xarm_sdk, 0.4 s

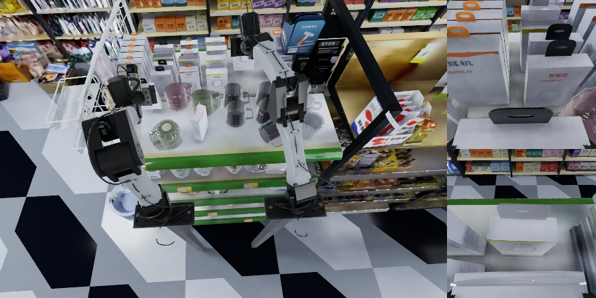R 642 -107 160, 76 0 -65, 0 -100 0, 83. L 461 306 138, 89 -7 -46, -7 -100 2, 78. Camera -188 23 827, 47 -2 -88, -6 -100 -1
right.set_servo_cartesian([642.4, -107.3, 159.8, 179.6, -49.3, 0.4])
right.set_gripper_position(767)
left.set_servo_cartesian([461.4, 306.1, 137.9, 178.1, -62.7, -2.1])
left.set_gripper_position(718)

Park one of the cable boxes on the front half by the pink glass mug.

right.set_servo_cartesian([657.0, -107.8, 124.2, 180.4, -48.8, 0.3])
right.set_gripper_position(697)
left.set_servo_cartesian([460.0, 309.7, 130.7, 179.5, -63.3, -3.8])
left.set_gripper_position(662)
